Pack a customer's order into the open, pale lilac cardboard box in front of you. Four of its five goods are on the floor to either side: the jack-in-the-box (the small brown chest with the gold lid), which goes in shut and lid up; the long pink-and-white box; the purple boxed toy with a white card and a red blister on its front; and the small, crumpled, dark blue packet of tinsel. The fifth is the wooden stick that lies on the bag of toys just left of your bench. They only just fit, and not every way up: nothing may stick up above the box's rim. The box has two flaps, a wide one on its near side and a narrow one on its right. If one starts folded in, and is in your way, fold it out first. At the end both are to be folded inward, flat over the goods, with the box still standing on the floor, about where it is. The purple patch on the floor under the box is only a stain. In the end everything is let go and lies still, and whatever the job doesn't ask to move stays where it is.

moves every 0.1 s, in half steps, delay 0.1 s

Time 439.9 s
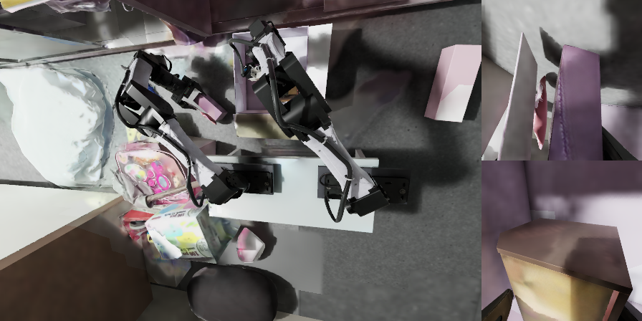C614 R467723247499592460497540592092 L387725230542577451550526583062

R529542476492498494490 L502504498
R529536476492498492490 L502504498
R527534478492498494490 L502504498
R527532478492498494490 L502504498
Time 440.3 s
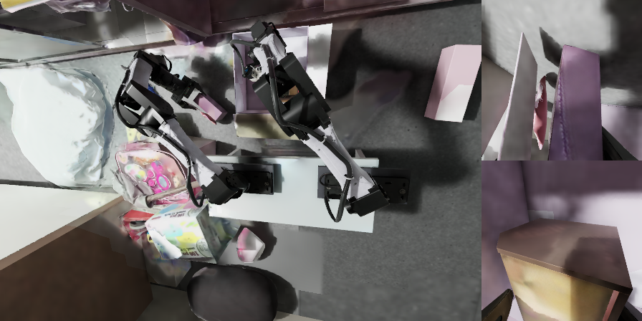C614 R467725247499592460497540592092 L387725230542577451550526583062

R527532478492498494490
R523528481494498494490
R515518487
R508506496
